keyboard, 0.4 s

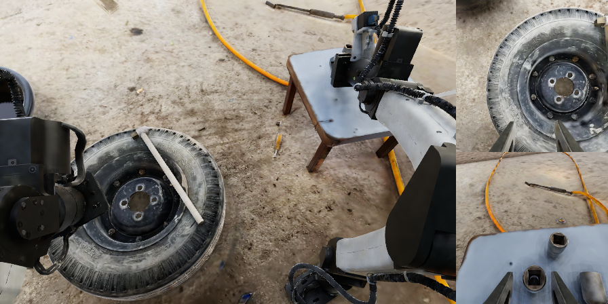R 271 429 525, -7 42 90, 100 0 7, 40. L -258 430 165, -30 87 39, 84 5 54, 41. Camera 668, -1 85 53, 100 1 0

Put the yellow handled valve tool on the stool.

R> a10 r41 s28 k1 e8 l1
